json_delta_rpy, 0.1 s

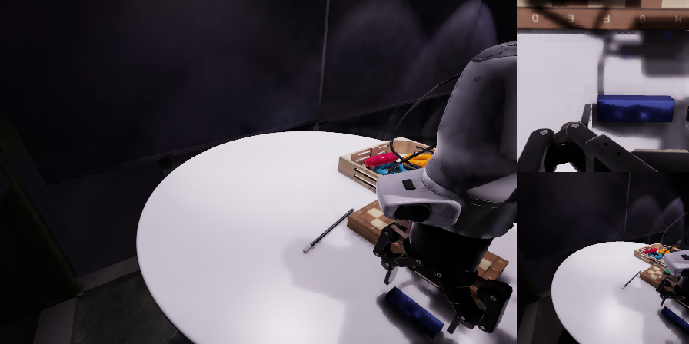R 355 256 24, -1 0 -100, -99 -10 1, 88. Camera 257 557 387, 78 -38 -49, -46 -89 -4

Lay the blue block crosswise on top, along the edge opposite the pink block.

{}
